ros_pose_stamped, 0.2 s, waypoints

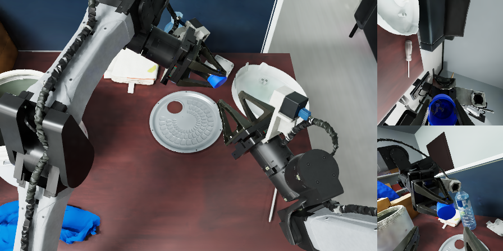R 336 -83 235, 81 55 22, 59 -74 -32, 55. L 389 -53 240, -25 -88 -40, 2 -42 91, 31. Camera -5 2 700, 53 -1 -85, 0 -100 1
right_pose: {position: {x: 0.3358, y: -0.0832, z: 0.2348}, orientation: {x: -0.619, y: -0.081, z: -0.698, w: 0.351}}
right_gripper: {position: 0.0548}
left_pose: {position: {x: 0.3893, y: -0.0530, z: 0.2396}, orientation: {x: 0.835, y: -0.060, z: -0.112, w: 0.535}}
left_gripper: {position: 0.0307}

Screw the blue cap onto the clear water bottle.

right_pose: {position: {x: 0.3358, y: -0.0832, z: 0.2350}, orientation: {x: -0.619, y: -0.081, z: -0.698, w: 0.351}}
right_gripper: {position: 0.0539}
left_pose: {position: {x: 0.3875, y: -0.0521, z: 0.2456}, orientation: {x: 0.835, y: -0.064, z: -0.104, w: 0.536}}
left_gripper: {position: 0.0198}
